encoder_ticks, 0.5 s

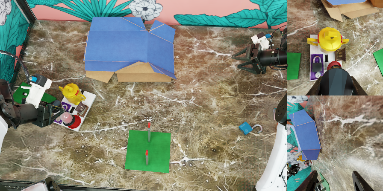R joints -14 147 130 -70 -52 2, 518 -302 78, 22 76 -61, -17 -59 -79, 56. L joints 26 73 48 -47 36 37, 272 326 132, 47 -43 -77, -37 -89 27, 45. Camera -3 3 873, 41 5 -91, 6 -100 -2
1885,3726,3526,1248,1455,2073,56,2341,2883,2591,1513,2457,2473,45

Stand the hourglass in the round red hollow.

1885,3726,3526,1248,1455,2073,56,2334,2877,2566,1553,2472,2488,30
